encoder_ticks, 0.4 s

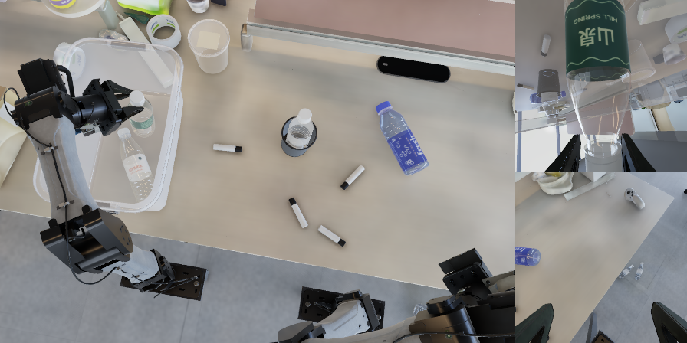R joints -63 53 81 -75 -6 -10, 111 -411 327, 40 -56 -72, -78 -62 5, 92. L joints 33 99 96 -72 47 -97, 368 326 247, 55 -51 -66, 77 61 17, 39. Camera 60 -4 1064, 24 4 -97, 17 -98 0
1328,2648,2972,1192,1982,1930,92,2428,3176,3142,1233,2578,943,39

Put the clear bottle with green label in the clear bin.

1328,2648,2972,1192,1982,1930,92,2447,3226,3034,1324,2665,870,20
